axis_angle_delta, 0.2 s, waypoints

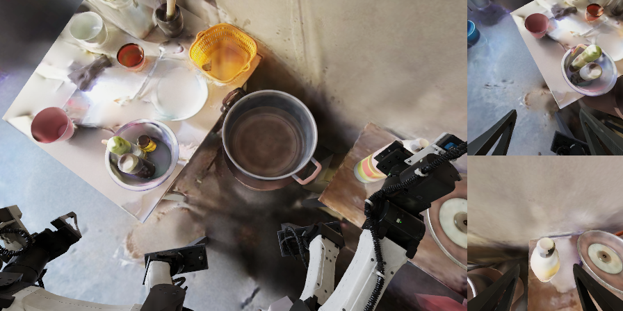R 189 -456 266, 47 -73 -50, -81 -58 7, 80. L 165 429 279, 60 21 -77, 35 -94 1, 93. Camera 131 -33 826, 23 1 -97, -16 -99 -5

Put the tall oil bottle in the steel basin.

right position: 1.3 -1.5 0.0; rotation: -0.59 -0.67 0.45 3.3; gripper: 7.9
left position: 0.0 0.0 0.0; gripper: 9.4
